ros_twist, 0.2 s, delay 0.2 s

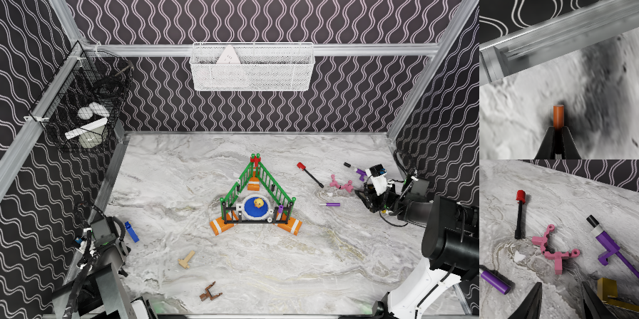R 417 -359 60, 74 40 -54, 47 -88 0, 39. L 179 465 15, 18 47 -87, 93 -37 0, 9. Camera -125 56 891, 63 1 -78, 0 -100 -1

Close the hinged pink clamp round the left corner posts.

right_twist: {linear: {x: 0.000, y: 0.019, z: -0.021}, angular: {x: 0.04, y: 0.05, z: 0.04}}
right_gripper: {position: 0.040}
left_twist: {linear: {x: 0.000, y: 0.000, z: 0.000}, angular: {x: 0.00, y: 0.00, z: 0.00}}
left_gripper: {position: 0.000}
